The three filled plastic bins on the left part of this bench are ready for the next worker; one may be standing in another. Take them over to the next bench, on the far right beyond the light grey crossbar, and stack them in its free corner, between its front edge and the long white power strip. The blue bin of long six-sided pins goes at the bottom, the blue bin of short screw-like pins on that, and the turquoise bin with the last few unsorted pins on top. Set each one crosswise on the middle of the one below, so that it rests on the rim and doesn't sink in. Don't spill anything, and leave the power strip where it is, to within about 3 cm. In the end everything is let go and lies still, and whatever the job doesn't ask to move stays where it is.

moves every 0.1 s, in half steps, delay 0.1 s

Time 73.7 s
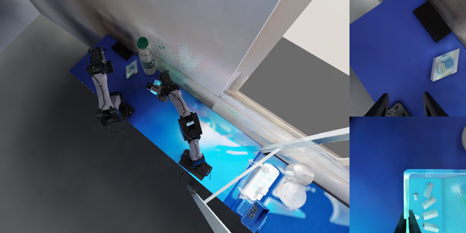C576 R471820361460589523535492593003 L392796394487588546597501525049

R531438487506524498498
R525464490503516497498
R520468493505510496498
R517464496506506498498
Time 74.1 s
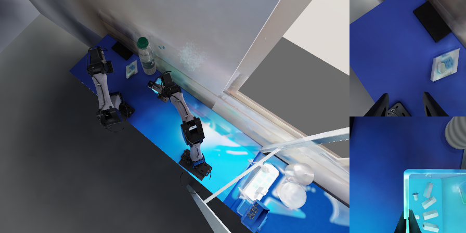C576 R473815359463589527544492589003 L392796394487588546597501525049

R516462497507504496498
R516462497507504496498
R516460497509504498498
R514460498509504498498
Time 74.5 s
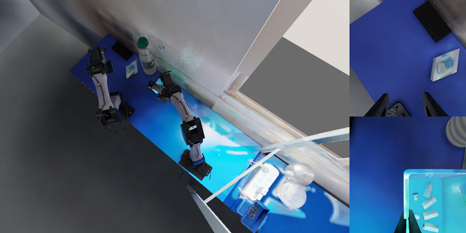C576 R474815359463589526545492589003 L392796394487588546597501525049

R514460498509504498498
R516460500509504498498
R514460498509504498498
R514460498509504498498
R514460498509504498498
R514460498509504498498
R516460500509504498498
R513462500509504498498
R510468500507502499498
R507478499
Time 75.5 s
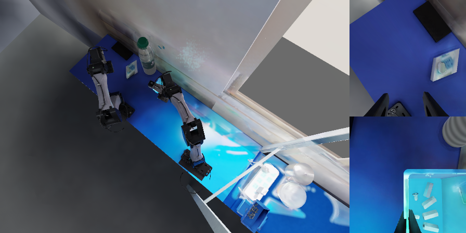C576 R474812359464589528546490588003 L392796394487588546597501525049

R507482499
R504482499
R506482501
R504482502
R506482501
R504482502
R504482502
R513478497504504499498
R520474493504508499498
R543460480504518499498
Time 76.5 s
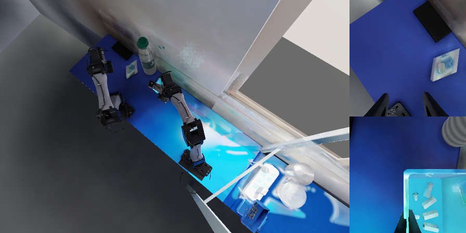C576 R475812358464589528546490588003 L392796394487588546597501525049

R565448472504528499498
R598434458504542499498
R621424452504552499498
R638424440503560497498
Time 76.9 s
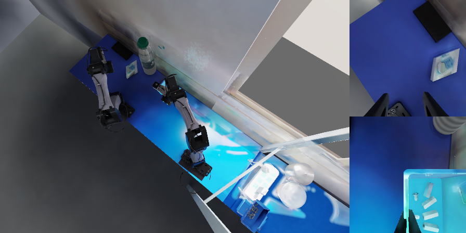C576 R484806352468589533557490582003 L392796394487588546597501525049

R642426434500564497498
R645432427500566497498
R644438422497566497498
R645444418496568498498
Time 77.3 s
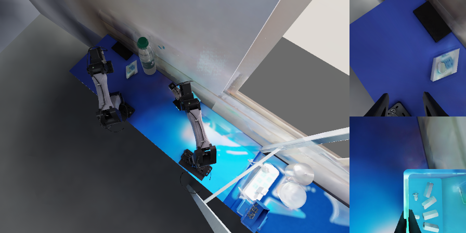C576 R505793342479587544579489560003 L392796394487588546597501525049

R643446415496568498498
R643450410495568497498
R639452405493568498498
R637450402492568496498
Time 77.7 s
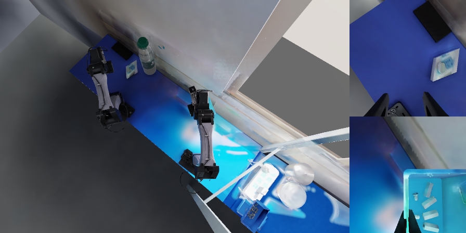C576 R527783330495587549595489529003 L392796394487588546597501525049

R635440403495568497498
R633432403497566497498
R630432400499566496498
R623436395496566495498
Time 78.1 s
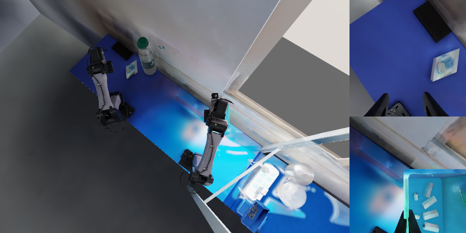C576 R550775316513588545599490491003 L392796394487588546597501525049

R618440392496564495498
R615442389498564494498
R617448390498562491498
R612456391495558491498
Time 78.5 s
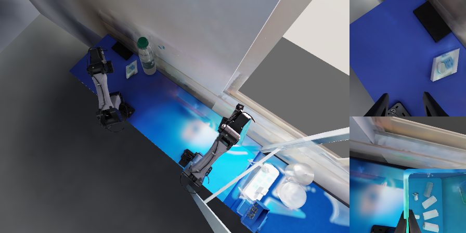C576 R570765298532587538587489452003 L392796394487588546597501525049

R612460394495556491498
R608462386495554491498
R606464381497552490498
R597468373496550493498
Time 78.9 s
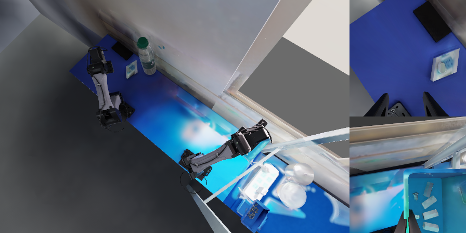C576 R588758279547586523563486423003 L392796394487588546597501525049

R590472368496550495498
R581482363497548497498
R574492361499546498498
R562506355501546502498
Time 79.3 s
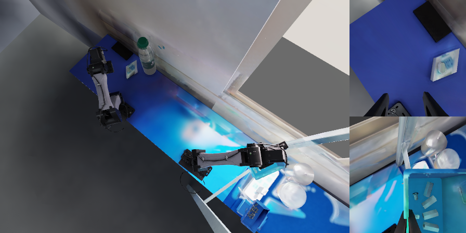C576 R602755255552585504533484407003 L392796394487588546597501525049

R559512355501544502498
R550528354503546503498
R548538354501546502498
R543550352503548500498
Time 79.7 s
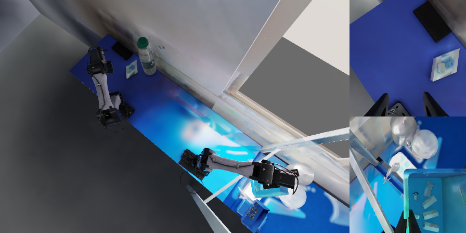C576 R607760231546588490505487401003 L392796394487588546597501525049

R541560349502552499498
R535580348502556499498
R532592351499558498498
R528592362495558497498
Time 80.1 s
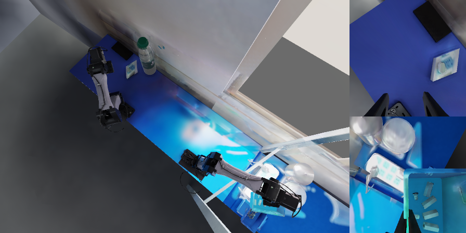C576 R609770210539590482479490403003 L392796394487588546597501525049

R526588369492556494498
R523580387489552493498
R521576400488550492498
R519566419489544493498
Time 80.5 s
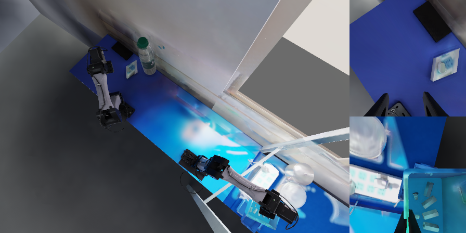C576 R610785195532591474454491411003 L392796394487588546597501525049

R516556432489540493498
R514540444489532493498
R510530453489524496498
R509520461490518498498
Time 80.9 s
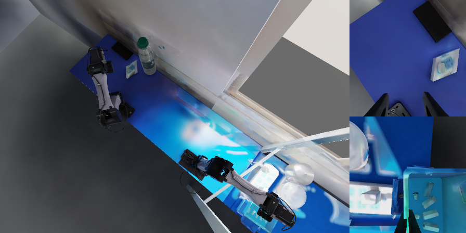C576 R612793190529590468441490420003 L392796394487588546597501525049

R507514465492512499498
R506514469493510501498
R504516473494508502498
R502516475494506502498
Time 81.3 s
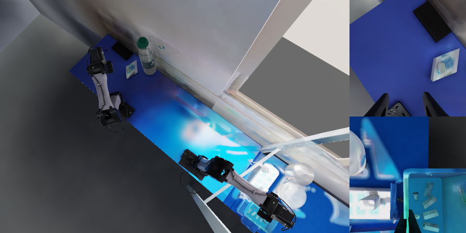C576 R612793188530589465438490422003 L392796394487588546597501525049

R502516475495506504498
R502516475495506504498
R502514475495506504498
R502514475494506502498
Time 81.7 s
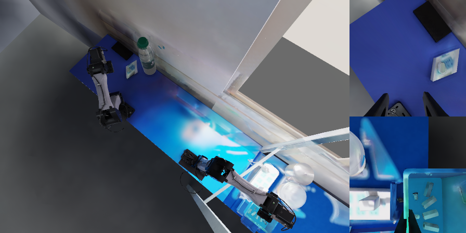C576 R612794188529589465437490423003 L392796394487588546597501525049

R502512475494506502498
R502512475494506502498
R501512476494506502498
R501512476494504502498
R501512476494504502498
R501512476494504502498
R501512476494504502498
R501512476494504502498
R502510477495504504498
R502510483
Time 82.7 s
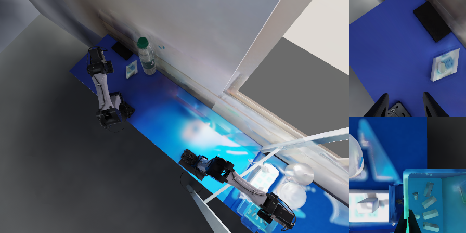C576 R612794186529589464436490424003 L392796394487588546597501525049

R501504492
R502496496
R502494496
R502494496
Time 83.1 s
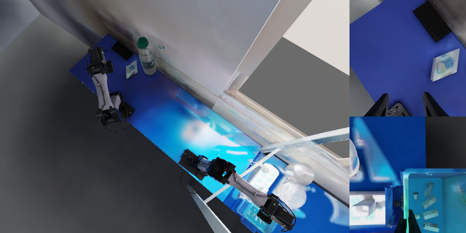C576 R612796185527589464436488424003 L392796394487588546597501525049

R502494496
R502494496
R500498497
R502504499
R500508500
R498514501
R498514501
R500512500
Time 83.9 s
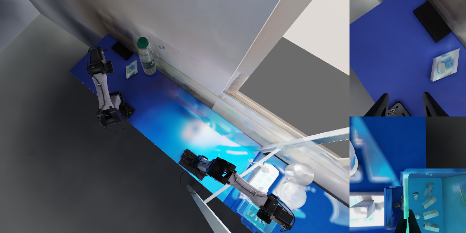C576 R612798185527589464436488424003 L392796394487588546597501525049

R500510500
R502510499
R502508499
R502506499
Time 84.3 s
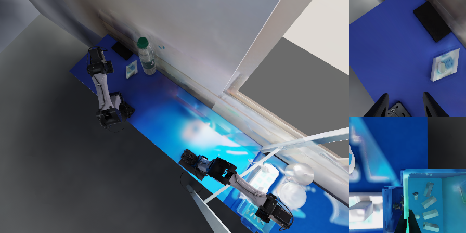C576 R612802185526589464436488424003 L392796394487588546597501525049

R500508500
R497514503
R500500500
R500500500500500500498
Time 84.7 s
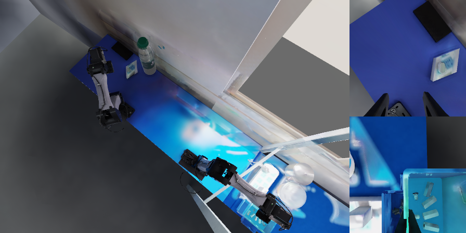C576 R613802184528588461435488425003 L392796394487588546597501525049

hold
hold
R498500501501500502534
R498500501501500502534
R498500501501500502522
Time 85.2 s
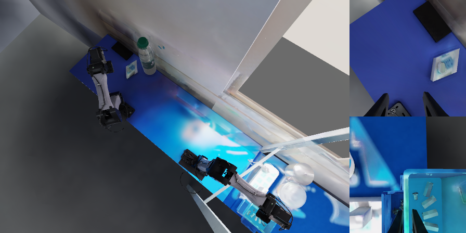C576 R613802184529588461435488425024 L392796394487588546597501525049

hold
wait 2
R498486504
R497474505
R495438509500500500514
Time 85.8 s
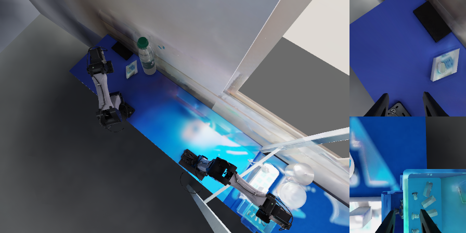C576 R614801184529588461435488425036 L392796394487588546597501525049

R489410515501500502514
R487404537503500503508
R483414558504500505500
R478444573508500509500
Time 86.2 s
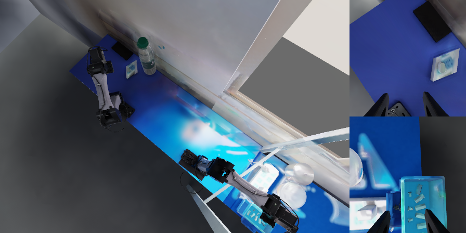C576 R614787183531585458434488426050 L392796394487588546597501525049

R479454578508498509500
R477460560507500505500
R477462545
R479470531
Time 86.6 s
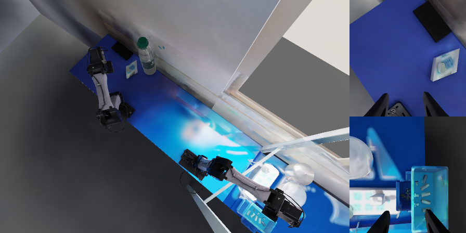C576 R614782191528588462436487424050 L392796394487588546597501525049

R483472527
R488474523
R489472522
R490472519
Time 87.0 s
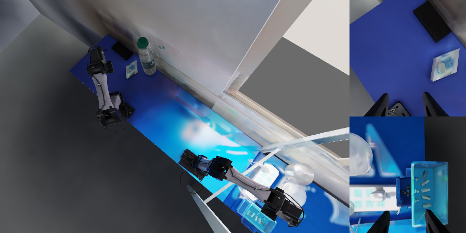C576 R613782192526589462435487425050 L392796394487588546597501525049

R491472518
R491472518
R491472518
R491472518
R491472518
R491470518
R493472516
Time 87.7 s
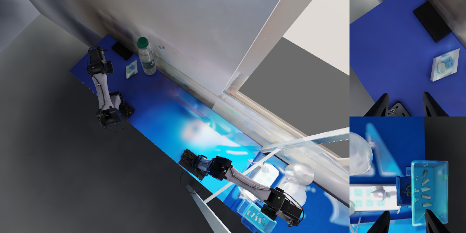C576 R612782193526589463435487425050 L392796394487588546597501525049

R495478512
R496488508
R497494505
R497494505
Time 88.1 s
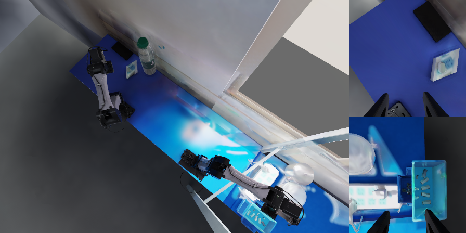C576 R612779194528588462435488425050 L392796394487588546597501525049

R498494507
R498492507
R497494505
R497494505
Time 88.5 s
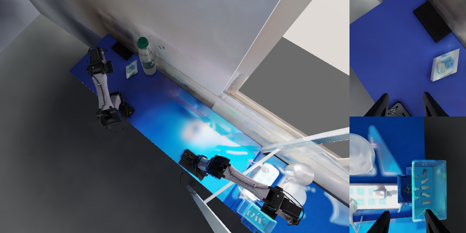C576 R612779194527588462435488425050 L392796394487588546597501525049

R497494505
R497494505
R497492505
R497494505
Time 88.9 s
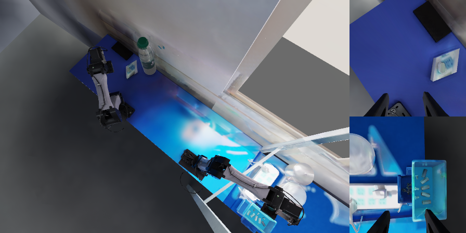C576 R612779194527588462435488425050 L392796394487588546597501525049

R497494505
R498492507
R497492505
R497494505
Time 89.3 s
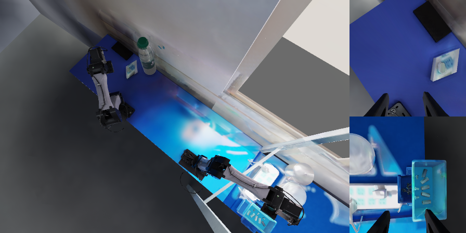C576 R612779194527588462435488425050 L392796394487588546597501525049

R498492507
R498494507
R497492505
R497492505
R498494507
R497492505
R497492505
done
